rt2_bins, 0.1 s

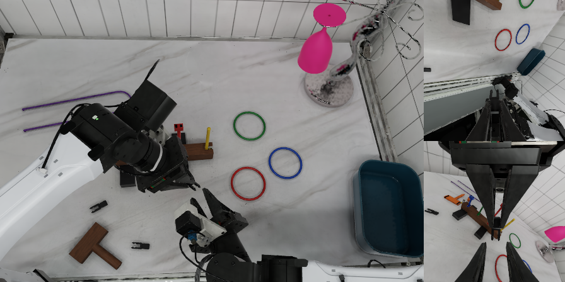R 178 -15 203, 89 39 -22, 45 -74 50, 31. L 211 14 217, -12 -57 -81, 37 -78 50, 12. Camera 0 11 849, 42 -7 -90, -3 -100 6

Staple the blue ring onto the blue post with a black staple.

0 126 127 129 128 128 128 166 128 128 128 128 128 128 253
